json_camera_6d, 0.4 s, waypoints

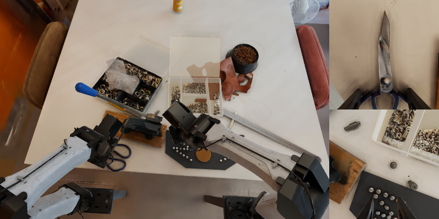R 62 81 739, -11 9 99, 95 -29 13, 35. L -232 169 755, -14 33 93, 40 -84 36, 66. Camera 779, 1 -38 -93
{"right": {"position": [0.062, 0.081, 0.739], "rotation": [-0.296, -0.954, 0.052, 0.949, -0.287, 0.130], "gripper": 0.035}, "left": {"position": [-0.232, 0.169, 0.755], "rotation": [-0.905, -0.426, 0.018, 0.404, -0.843, 0.355], "gripper": 0.066}}

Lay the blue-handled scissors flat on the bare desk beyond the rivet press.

{"right": {"position": [0.062, 0.081, 0.738], "rotation": [-0.296, -0.954, 0.052, 0.949, -0.287, 0.131], "gripper": 0.034}, "left": {"position": [-0.238, 0.168, 0.743], "rotation": [-0.886, -0.462, 0.040, 0.444, -0.820, 0.361], "gripper": 0.056}}
